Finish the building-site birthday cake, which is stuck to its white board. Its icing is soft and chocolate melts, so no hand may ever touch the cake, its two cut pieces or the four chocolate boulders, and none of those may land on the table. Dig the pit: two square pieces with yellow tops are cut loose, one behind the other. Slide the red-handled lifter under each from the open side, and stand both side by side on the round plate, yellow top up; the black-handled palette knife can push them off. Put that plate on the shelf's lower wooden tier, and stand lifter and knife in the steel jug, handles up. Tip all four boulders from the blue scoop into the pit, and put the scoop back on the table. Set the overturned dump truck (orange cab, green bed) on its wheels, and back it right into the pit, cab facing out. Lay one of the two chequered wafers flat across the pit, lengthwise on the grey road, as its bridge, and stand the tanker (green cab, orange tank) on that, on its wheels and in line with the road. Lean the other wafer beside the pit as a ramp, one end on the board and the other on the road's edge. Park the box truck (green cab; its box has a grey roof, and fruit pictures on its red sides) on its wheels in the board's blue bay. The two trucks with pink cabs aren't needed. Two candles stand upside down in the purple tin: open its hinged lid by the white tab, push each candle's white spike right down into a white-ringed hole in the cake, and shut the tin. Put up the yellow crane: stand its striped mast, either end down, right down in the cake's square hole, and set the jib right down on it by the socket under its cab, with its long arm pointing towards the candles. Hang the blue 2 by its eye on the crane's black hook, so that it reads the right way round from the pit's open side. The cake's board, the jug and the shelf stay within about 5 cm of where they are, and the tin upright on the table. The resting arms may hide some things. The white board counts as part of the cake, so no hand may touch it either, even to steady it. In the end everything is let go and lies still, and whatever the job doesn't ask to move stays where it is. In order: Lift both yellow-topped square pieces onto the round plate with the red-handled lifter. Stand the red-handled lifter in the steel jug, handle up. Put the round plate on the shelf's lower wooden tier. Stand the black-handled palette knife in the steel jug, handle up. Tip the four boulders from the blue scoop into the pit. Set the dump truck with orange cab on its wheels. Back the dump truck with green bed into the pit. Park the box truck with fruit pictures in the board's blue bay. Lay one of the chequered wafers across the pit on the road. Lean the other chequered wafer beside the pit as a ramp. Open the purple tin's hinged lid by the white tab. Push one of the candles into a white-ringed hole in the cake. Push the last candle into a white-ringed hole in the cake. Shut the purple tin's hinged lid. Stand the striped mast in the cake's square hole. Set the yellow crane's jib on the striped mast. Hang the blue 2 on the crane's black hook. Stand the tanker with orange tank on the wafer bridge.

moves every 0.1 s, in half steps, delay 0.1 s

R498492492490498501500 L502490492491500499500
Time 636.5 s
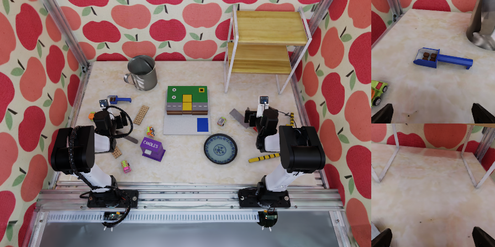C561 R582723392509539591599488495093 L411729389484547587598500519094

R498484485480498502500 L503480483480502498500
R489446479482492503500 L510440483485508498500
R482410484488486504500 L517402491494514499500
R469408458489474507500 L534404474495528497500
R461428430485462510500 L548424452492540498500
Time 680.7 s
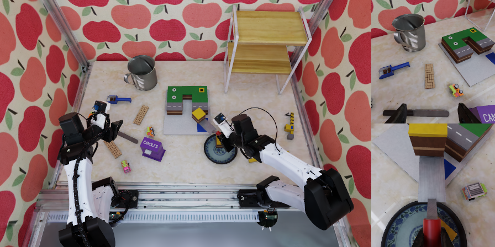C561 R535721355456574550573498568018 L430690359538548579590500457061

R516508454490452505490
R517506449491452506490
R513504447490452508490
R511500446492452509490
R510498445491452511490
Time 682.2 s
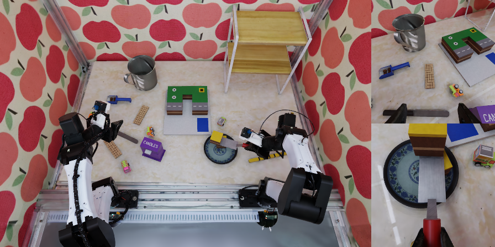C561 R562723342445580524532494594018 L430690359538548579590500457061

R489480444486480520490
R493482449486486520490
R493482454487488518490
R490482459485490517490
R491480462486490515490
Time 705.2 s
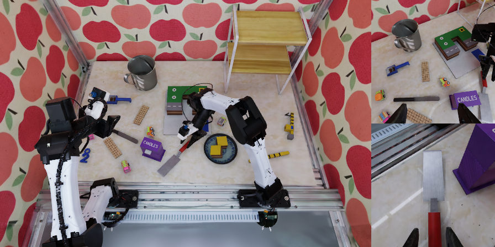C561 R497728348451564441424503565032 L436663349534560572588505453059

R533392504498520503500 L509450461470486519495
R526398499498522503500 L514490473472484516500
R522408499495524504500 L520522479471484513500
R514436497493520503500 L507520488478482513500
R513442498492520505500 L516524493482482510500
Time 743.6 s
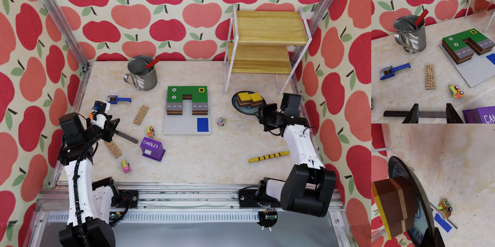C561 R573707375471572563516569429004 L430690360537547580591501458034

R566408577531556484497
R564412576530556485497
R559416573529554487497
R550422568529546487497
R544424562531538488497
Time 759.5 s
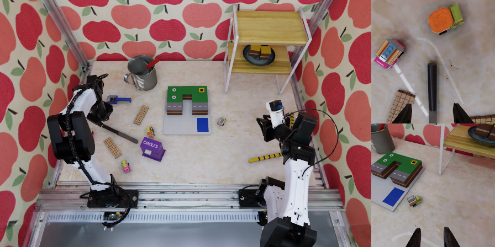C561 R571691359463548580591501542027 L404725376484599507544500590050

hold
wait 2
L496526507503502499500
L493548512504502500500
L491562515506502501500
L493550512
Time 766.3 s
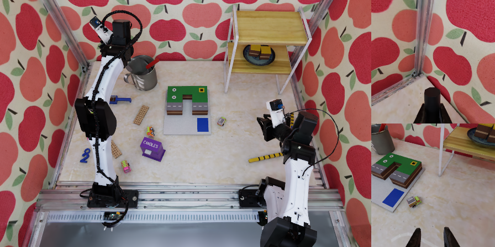C561 R571690360463547580591500542027 L412665442434531568566481573016

L506454518522496511490
L507460516520498510490
L507468516516498508490
L510470515516498508490
L510468515516498508490
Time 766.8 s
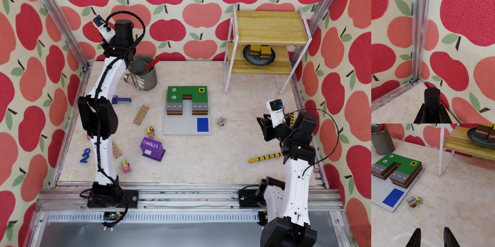C561 R571690360463547580591500542027 L412665445433526569567482572016

L509466512516498508490
L508460507516498505490
L505456503517498503490
L504456500518498501490
L504456500518498501490
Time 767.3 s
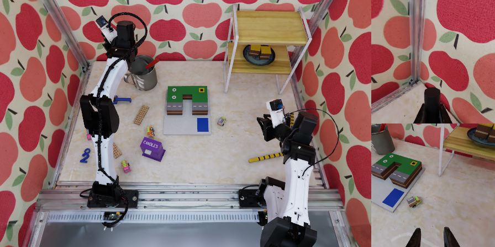C561 R571690360463547580591500542027 L413667448432524570568485572016

L504458500516496500490
L505458499516496500490
L505460499514498499490
L504464500513498501490
L500470500510500499490
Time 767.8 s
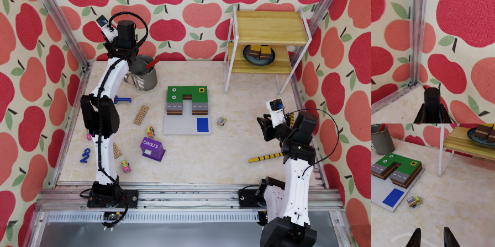C561 R571690360463547580591500542027 L413665448432521570568482572016

L498474499507500500490
L498482499
L499488497
L498494496
L498496496
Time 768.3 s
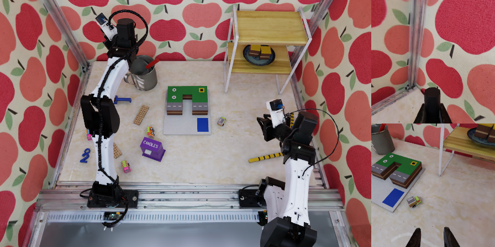C561 R571690360463547580591500542027 L414662448431519570567480571016

L498496496
L498496496
L499496497
L499496497
L499496497
L499496497
L499496497
L499496497
L499496497
hold
L501496498
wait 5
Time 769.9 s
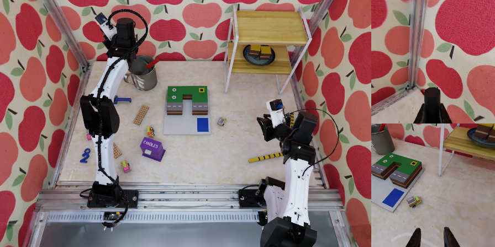C561 R571690360463547580591500542027 L414661448431518570567480571016

hold
hold
L508514498505498499490
L514528497513496498490
L522554495511496497490
L534568495511496497490
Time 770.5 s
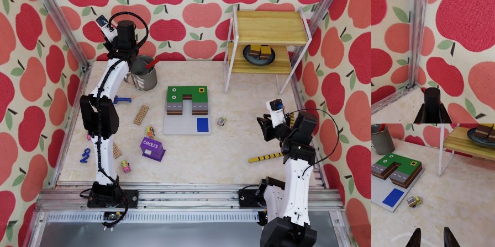C561 R571690360463547580591500542027 L414665447432519570568480571016

L531554495511496497490
L530552493512494496490
L527550490514492497490
L521544489511492497490
L522554490508494498490
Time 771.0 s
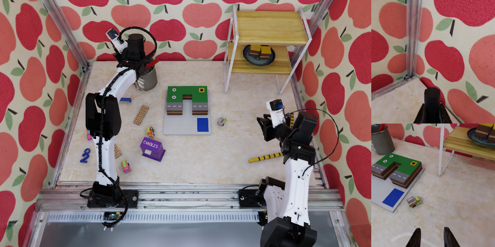C561 R571690360463547580591500542027 L421678446433520571568481570016

L522558490508494498490
L525570489508494498490
L527572490505494499490
L519558495505494499490
L515558498503492499490
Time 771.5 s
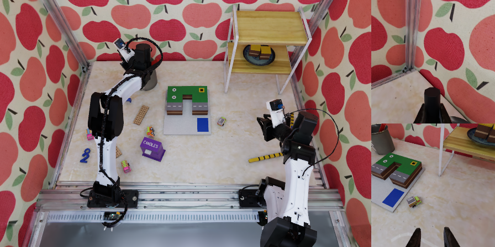C561 R571690360463547580591500542027 L426687444433519572569479569016

L511566497500492500490
L511578497497494501490
L513586498493494503490
L512584500493494503490
L510578499493494503490
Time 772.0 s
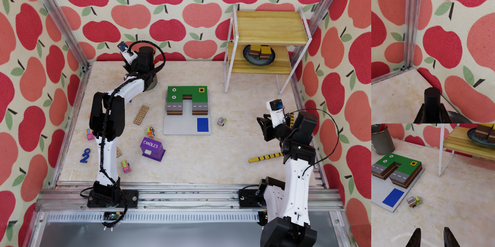C561 R571690360463547580591500542027 L428689443433517572568477569016

L508574498493494503490
L508572498493496503490
L510574499493496503490
L510574499492496502490
L507570500492496502490
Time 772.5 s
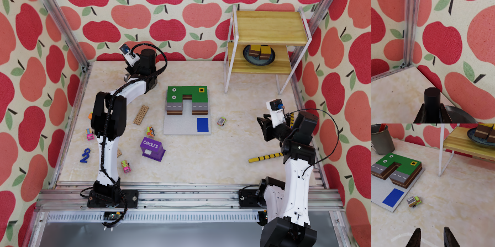C561 R571690360463547580591500542027 L429692443433517572569477569016

L505566499493494503490
L503562499493494503490
L501562498493494503490
L503562499493494503490
L501562498493494503490
L502556497492496502490
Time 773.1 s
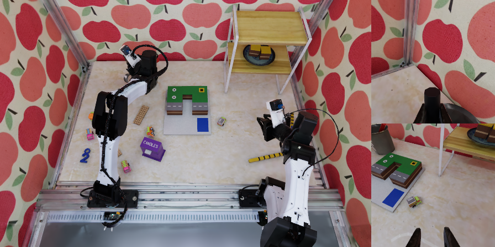C561 R571690360463547580591500542027 L430695443433517572568477570016

L502538497495498501490
L499508497
hold
hold
L500502500500500500518
L500502500500500500518
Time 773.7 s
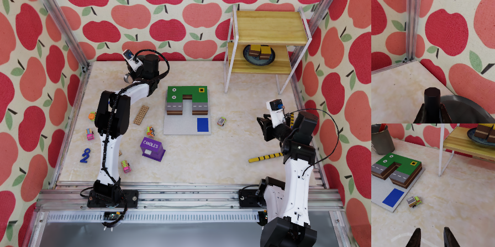C561 R571690360463547580591500542027 L430700443431519570567479571017

L500502500498500499515
hold
hold
hold
L506492487493500503500
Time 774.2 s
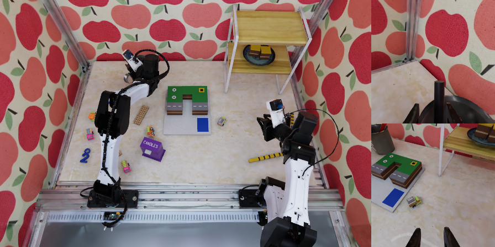C561 R571690360463547580591500542027 L430700443431518570567478571033

L511480474492498502500
L518466455495496497500
L523448439499496490500
L508432421505492480500
L492424409513486471500
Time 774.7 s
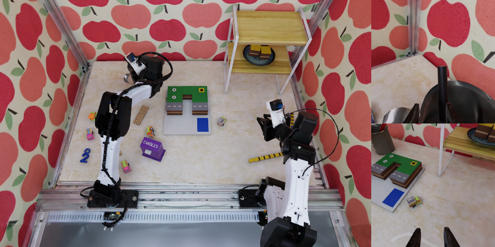C561 R571690360463547580591500542027 L434702437432524569567483572033

L481434419512484472500
L476452413511484470500
L476468408511484467500
L479476408508486467500
L484468425513488466500
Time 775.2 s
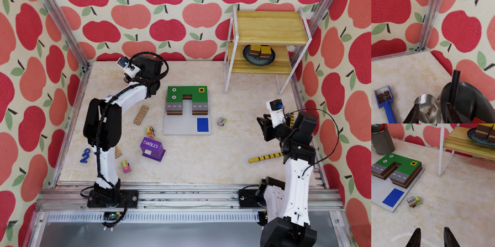C561 R571690360463547580591500542027 L432694422431532565556467576033

L490466440518490466500
L493472446518492466500
L495474450518494466500
L491502457518492459493
L487530464519490453493
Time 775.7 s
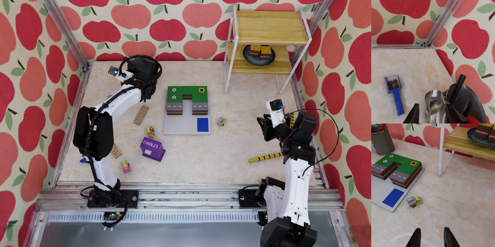C561 R571690360463547580591500542027 L430690412433538564543449575031

L485562479516490454500
L485580493512490456500
L483576509516488458500
L486574515517490461500
L491578515512490465500
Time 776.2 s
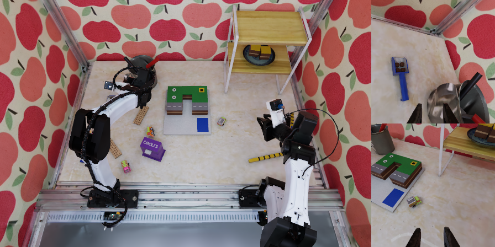C561 R571690360463547580591500542027 L428702408439548563524436573026

L490574513509492470500
L492560514508494475500
L492540509508496479500
L492532509506496483500
L491528506504496486500
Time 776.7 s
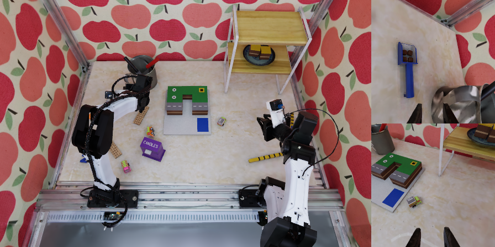C561 R571690360463547580591500542027 L426714409443554562511431571026

L490528505502496489500
L487530502499496490500
L488528500498498492500
L488526500498498492500
L488528500500498493500
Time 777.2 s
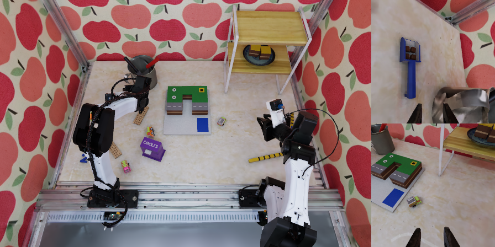C561 R571690360463547580591500542027 L426718410444556561506429570026

L488524500500498493500
L491518499
L493512500
L492508502
L493508500
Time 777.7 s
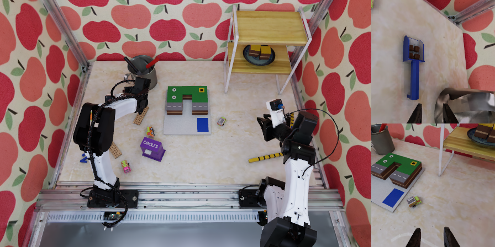C561 R571690360463547580591500542027 L425720410445557561504429570026

L493510500
L493508500
L496506500
hold
hold
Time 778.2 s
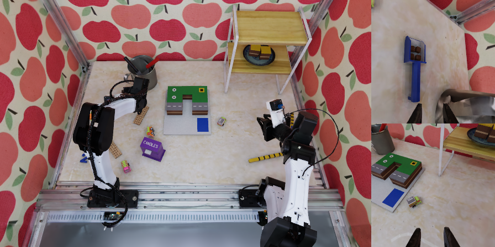C561 R571690360463547580591500542027 L424721410445558561503429570026

hold
hold
L496526511503500499500
L491552523507502500500
L492550521505502499500
L489548514502502501500
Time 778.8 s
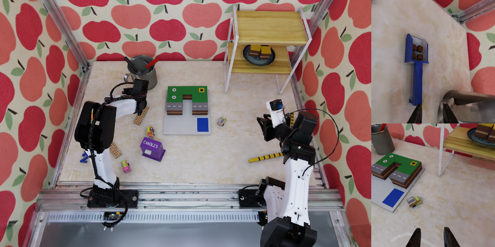C561 R571690360463547580591500542027 L423726411445558561502429570026

L491530515503502499500
L491528515502502501500
L490528508
L497516505
L500502504
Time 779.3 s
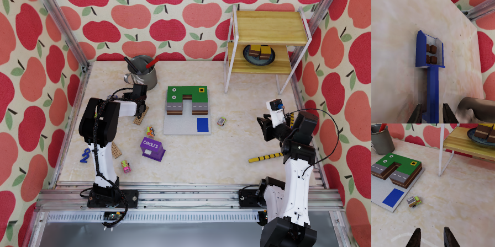C561 R571690360463547580591500542027 L421735412445559560502430571026

L501498514
L498502520504502500500
L496504519
L495502520
L494498522502502501500
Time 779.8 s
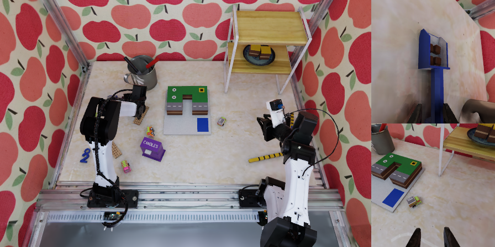C561 R571690360463547580591500542027 L420737413446559560502430571026

L494498522
L494500522
L491504518
L492506516
L496506511
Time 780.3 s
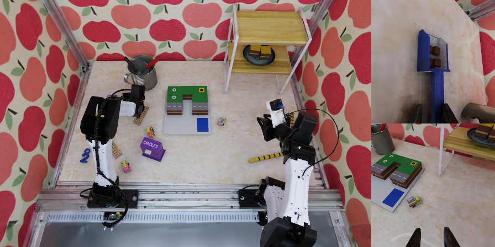C561 R571690360463547580591500542027 L418738415445558561502428570026

L499504509
L501506505
L501506505
L501506505
L500506504
L500506500
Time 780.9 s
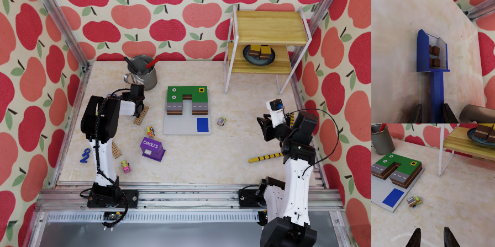C561 R571690360463547580591500542027 L418738416445557561502428569026

L501506498
L501504498
L501506498
L501506498
L502506497
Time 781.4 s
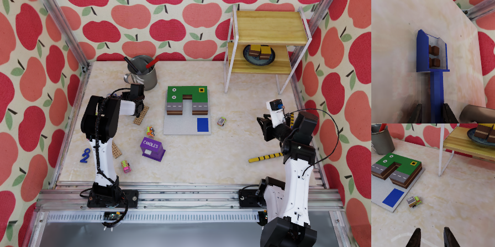C561 R571690360463547580591500542027 L418738417445557561503428570026

L502504497
L500504496
L502504497
L502504497
L500504496
L500504496
L502504497
L502504497
L500504496
L500504496
L500504496
L502504497
L502504497
L500504496497500501495
L500504496497500501495
L500504496497500501495
L500504496497500501495
L500506496497500501495
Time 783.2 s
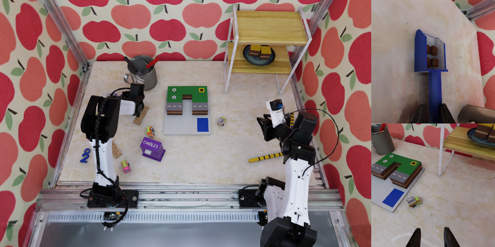C561 R571690360463547580591500542027 L418737417446557562503428569020

L501506494496500500495
L501508494496500500495
L500508493496500500495
L501510491496500500495
L501508491495500501495
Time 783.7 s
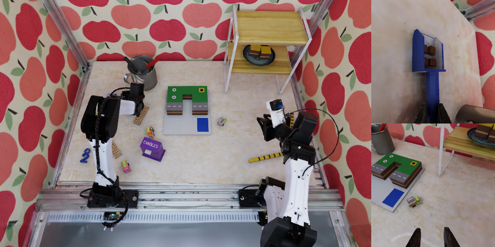C561 R571690360463547580591500542027 L418737418446556562503427568015

L501510491495500501495
L501510491495500501509
L501510491
L501510491
L501510491
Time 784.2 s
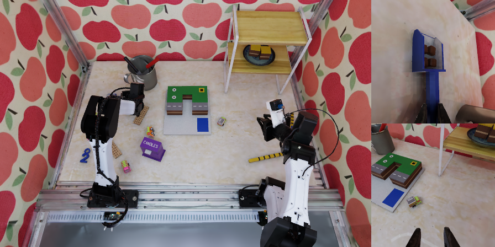C561 R571690360463547580591500542027 L418737418446556562503427568015

L501510491
L501510491
L501510491
L501510491
L501510491496500500490
L501510491
L501510491495500501489
L499506495
L498478511511496502500
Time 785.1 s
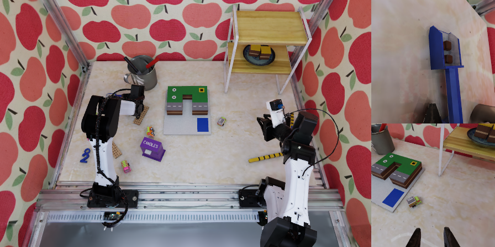C561 R571690360463547580591500542027 L418741415447561559504432574000

L500500500500500500500
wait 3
L503490488496500502500
L505480477493500503500
L506462466491500506500
L504442458491500511500
L506428455490502520500
L508412460492504528500
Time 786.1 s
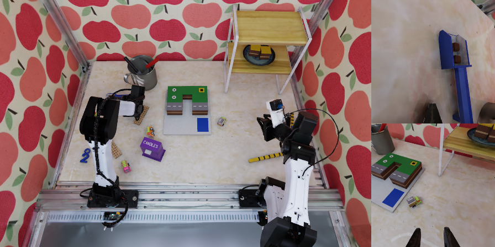C561 R571690360463547580591500542027 L418741409446565553506440580000

L503400464493508538500
L498394464494508545500
L496396465493510550500
L498396468495510551500
L499402483497510552540
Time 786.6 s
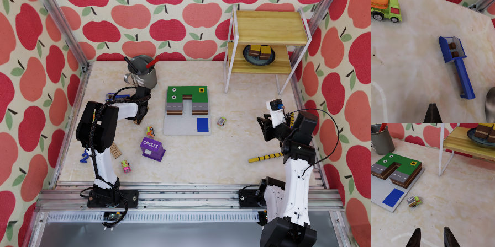C561 R571690360463547580591500542027 L422733399440563549524456586000

L502404497500510551540
L502422524500510551540
L503432549501510549535
L505446573501508549527
L506462576499508548510
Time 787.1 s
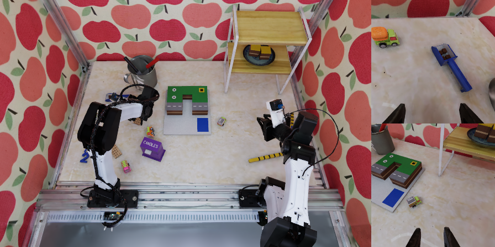C561 R571690360463547580591500542027 L423727398432554549541473587065

L505464561502506539500
L505458554505504534500
L505450554510502530500
L505452554512502526500
L504456547513500524500
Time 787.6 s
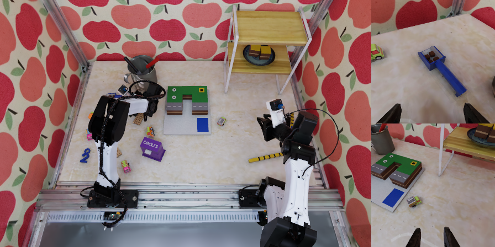C561 R571690360463547580591500542027 L424730407426546549552494585075

L502456539515500521500
L502454539516498519500
L502456536517498518500
L501458538518496516500
L500460535517496515500
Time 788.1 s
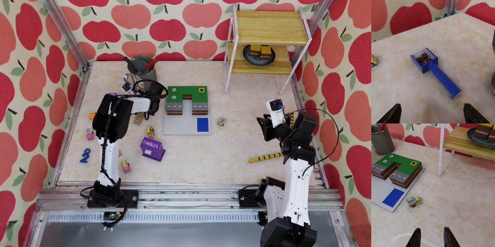C561 R571690360463547580591500542027 L425732411424543549556504583075

L499456532520494514500
L500452528522494511500
L499448525523494509500
L498448522525494508500
L498448522525492508500
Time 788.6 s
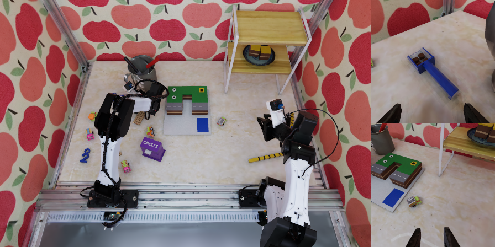C561 R571690360463547580591500542027 L425734412424542549557508582075

L498448522525492508500
L499454518522492506500
L497464512516494505500
L498478503510496503500
L499488502
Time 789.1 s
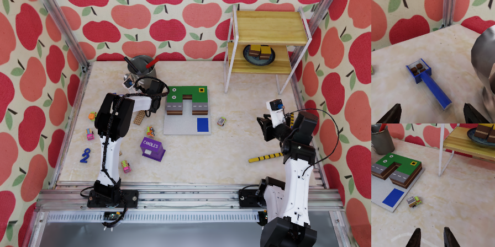C561 R571690360463547580591500542027 L425729415421536551555502584075

L502492501
L502496501
L503496499
L503498499
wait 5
L497510512502502497500
L492522525505502496500
L484536530505502496500
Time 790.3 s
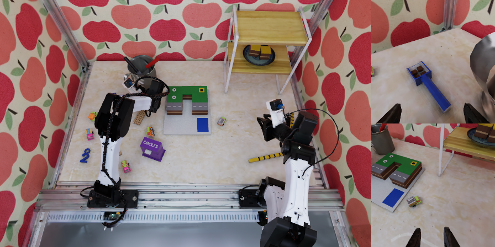C561 R571690360463547580591500542027 L425727416421534551554500584075

L480548530
L474560524
L473560518492502498500
L477554514491502499500
L482548510491502499500
